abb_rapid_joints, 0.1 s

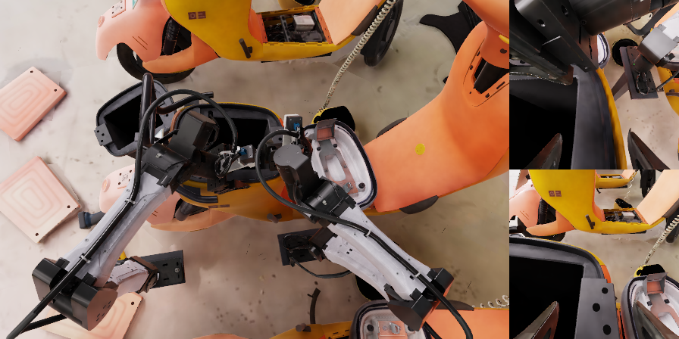R joints 34 56 45 -27 32 21, 294 -164 655, 86 -5 -51, -5 -100 1, 69. L joints -38 87 76 -50 43 43, 212 -48 654, -13 -76 -64, -99 8 11, 59. Camera 51 2 1321, 24 -11 -96, -15 -98 8
T_ROB_R: MoveAbsJ [34.1,55.9,45.4,-27.2,31.5,21.2], vmax, fine, tool0;
T_ROB_R: g_MoveTo 68.8;
T_ROB_L: MoveAbsJ [-37.9,87.4,75.8,-49.9,43.0,42.8], vmax, fine, tool0;
T_ROB_L: g_MoveTo 59.0;

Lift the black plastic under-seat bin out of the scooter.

T_ROB_R: MoveAbsJ [34.0,58.0,41.5,-26.9,25.7,22.7], vmax, fine, tool0;
T_ROB_R: g_MoveTo 69.7;
T_ROB_L: MoveAbsJ [-38.5,89.3,76.0,-49.5,43.2,42.6], vmax, fine, tool0;
T_ROB_L: g_MoveTo 59.8;
